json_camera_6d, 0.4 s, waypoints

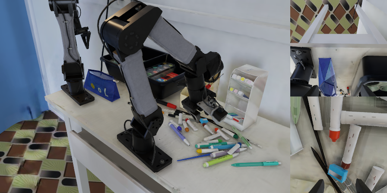R 201 70 871, 28 74 61, -81 53 -27, 46. L -306 -235 1180, 22 94 28, 70 -35 62, 59. Camera 530, 0 -87 -50
{"right": {"position": [0.201, 0.070, 0.871], "rotation": [0.523, 0.412, -0.746, -0.805, 0.526, -0.274], "gripper": 0.046}, "left": {"position": [-0.306, -0.235, 1.180], "rotation": [-0.676, -0.059, 0.734, 0.704, -0.345, 0.621], "gripper": 0.059}}

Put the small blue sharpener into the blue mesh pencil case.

{"right": {"position": [0.210, 0.060, 0.873], "rotation": [0.497, 0.358, -0.790, -0.825, 0.477, -0.303], "gripper": 0.047}, "left": {"position": [-0.307, -0.235, 1.180], "rotation": [-0.679, -0.062, 0.732, 0.703, -0.343, 0.623], "gripper": 0.060}}
